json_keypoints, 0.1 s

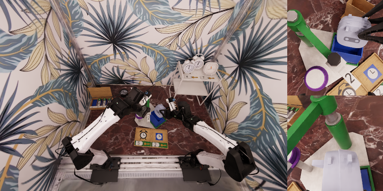R 321 -105 182, 60 61 -52, 52 -79 -33, 52. L 269 48 296, 45 -45 -77, -69 -73 3, 64. Camera -94 68 887, 62 -3 -79, -1 -100 3
{"right": {"points": [248.8, -178.2, 244.1, 301.8, -76.2, 194.2, 339.3, -133.1, 170.0]}, "left": {"points": [215.6, 102.0, 388.7, 240.3, 17.5, 297.0, 298.0, 78.5, 294.8]}}

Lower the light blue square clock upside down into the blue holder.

{"right": {"points": [249.0, -174.1, 242.3, 305.3, -77.1, 190.7, 336.2, -122.1, 172.0]}, "left": {"points": [217.7, 99.7, 383.5, 241.3, 18.5, 288.6, 299.3, 79.1, 288.3]}}
